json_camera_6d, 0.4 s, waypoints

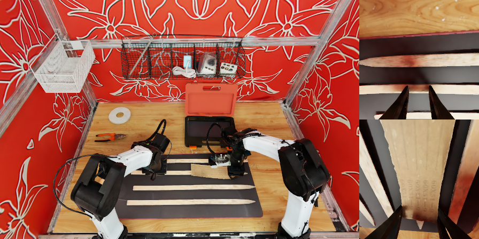R 237 238 918, -2 70 71, 7 -71 70, 57. L -105 236 923, 0 48 88, 100 1 -1, 37. Camera 875, -1 -65 -76
{"right": {"position": [0.237, 0.238, 0.918], "rotation": [-0.997, -0.065, 0.039, 0.074, -0.707, 0.703], "gripper": 0.057}, "left": {"position": [-0.105, 0.236, 0.923], "rotation": [0.011, -0.876, 0.483, 1.000, 0.007, -0.009], "gripper": 0.037}}

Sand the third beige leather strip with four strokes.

{"right": {"position": [0.294, 0.236, 0.915], "rotation": [-0.999, -0.031, 0.026, 0.040, -0.719, 0.694], "gripper": 0.042}, "left": {"position": [-0.106, 0.247, 0.928], "rotation": [0.016, -0.870, 0.494, 1.000, 0.014, -0.007], "gripper": 0.037}}
